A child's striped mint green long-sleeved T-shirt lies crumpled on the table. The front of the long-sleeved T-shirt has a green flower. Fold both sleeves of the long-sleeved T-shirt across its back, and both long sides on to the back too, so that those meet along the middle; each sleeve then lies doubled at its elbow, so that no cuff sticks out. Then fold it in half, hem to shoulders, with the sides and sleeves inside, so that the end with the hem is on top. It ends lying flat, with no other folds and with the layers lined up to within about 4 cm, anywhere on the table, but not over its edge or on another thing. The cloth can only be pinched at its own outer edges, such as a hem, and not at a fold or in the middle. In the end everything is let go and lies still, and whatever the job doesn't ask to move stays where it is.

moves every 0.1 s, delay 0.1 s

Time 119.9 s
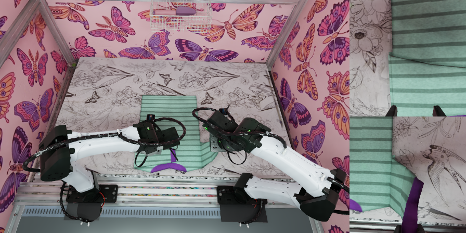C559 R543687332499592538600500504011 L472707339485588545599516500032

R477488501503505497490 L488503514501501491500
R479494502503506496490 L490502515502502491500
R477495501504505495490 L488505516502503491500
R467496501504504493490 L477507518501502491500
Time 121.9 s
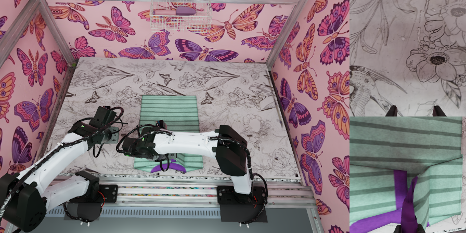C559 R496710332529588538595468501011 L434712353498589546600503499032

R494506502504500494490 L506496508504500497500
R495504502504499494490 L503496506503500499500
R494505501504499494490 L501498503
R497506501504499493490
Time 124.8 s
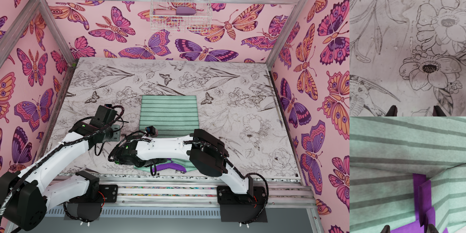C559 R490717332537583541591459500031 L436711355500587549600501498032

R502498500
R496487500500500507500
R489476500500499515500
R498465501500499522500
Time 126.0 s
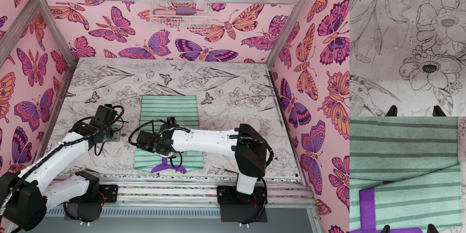C559 R504707336517590540598482498031 L436711355499587549600501499032

R533502517503498507500 L535519508
R523499515503499506500 L524513509502497498500
R519498514504498507500 L524511512504495497500
R522501515504497507500 L527512513505495497500
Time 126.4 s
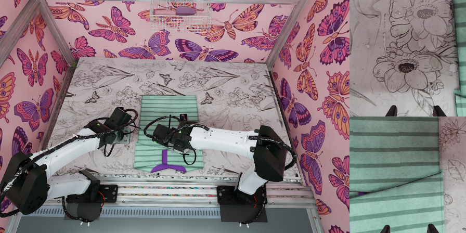C559 R515707340513590542599486498031 L445718355500589546600502496032

R534503516504497506500 L535518513504496498500
R523500514503498506500 L526511511504496498500
R519499514504497507500 L521508513505495497500
R521502516504496507500 L519507514505496497500
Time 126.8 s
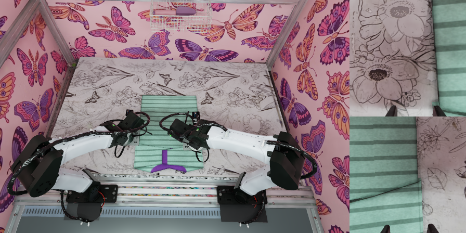C559 R526708343511590543599489498031 L454724356499589546600503496032

R532504517504496506500 L521513513504497498500
R522500514504497505500 L517510510503498498500
R518499514504495506500 L510507509504497498500
R520502516504495506500 L504504509504497498500
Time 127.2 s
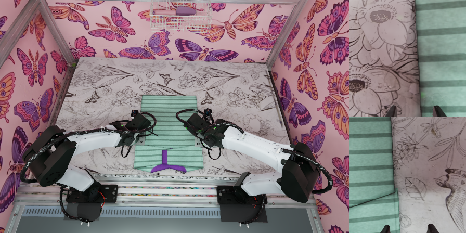C559 R537709347509590544600491498031 L459728358499589546600502497032

R529504517504496506500 L502506508503498499500
R520501514504496506500 L501507505
R511499513505494506500 L499507503
R508500513505494505500 L498507502
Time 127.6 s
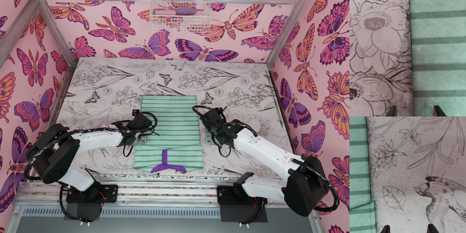C559 R547711350507590543600494496031 L460729360500588548600501498032

R509501512505495505500 L497507501
R508500512505496505500 L497508499
R505499511505495505500 L496508498
R502498511505495504500 L495508498
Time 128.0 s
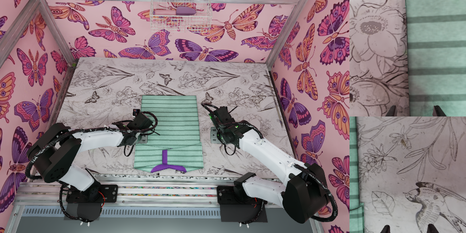C559 R553712352505590543600496497031 L461729360501587549600500498032

R501498510505496504500 L495508498
R501498510505497504500 L495509497
R502498509506497504500 L494509497
R503498509506498504500 L494508497
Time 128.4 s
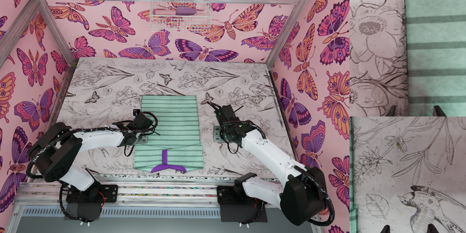C559 R555712353503590543600497498031 L461730360501587549600500498032

R500498508506498504500 L496505498
R497497508506498503500 L496505499
R495497507505498503500 L496505498
R495497507505498503500 L496505498
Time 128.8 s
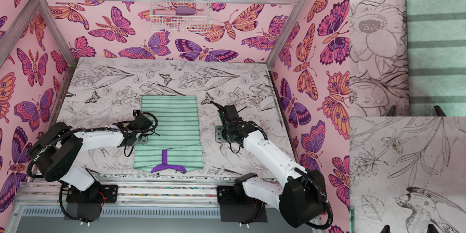C559 R556712353503590544600498499031 L461730360501587549600500498032

R495497507505498503500 L496504498
R496497507505499503500 L497502499
R497497506505499503500
R498498505504500502500
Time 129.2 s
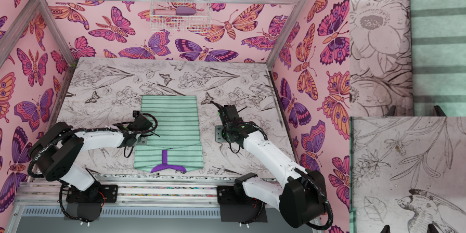C559 R555712354501589545600499500031 L460731360500587549600501498032

R498498503
R499499502
hold
hold
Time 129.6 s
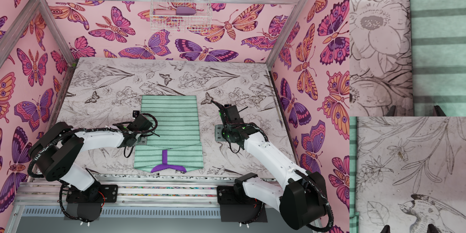C559 R555711355499588548600500500031 L460731360500587549600501498032

hold
hold
L500500500500500500469
L500500500500500500469
L500500500500500500489
